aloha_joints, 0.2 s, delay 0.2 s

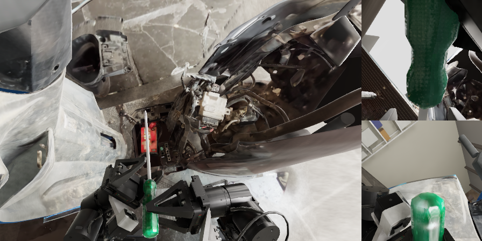R joints 26 79 99 25 -66 -15, 185 53 944, -15 94 29, 59 -15 80, 26. L joints -3 62 69 38 48 12, 264 72 892, 44 -77 45, -41 -62 -67, 52. Camera 216 4 1357, 33 1 -94, 3 -100 0
[-0.047, 1.077, 1.197, 0.664, 0.846, 0.208, 0.56, 0.457, 1.374, 1.721, 0.435, -1.160, -0.258, 0.28]

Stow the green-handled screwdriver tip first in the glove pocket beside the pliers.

[-0.063, 1.082, 1.228, 0.638, 0.845, 0.249, 0.00, 0.457, 1.371, 1.720, 0.432, -1.157, -0.261, 0.00]
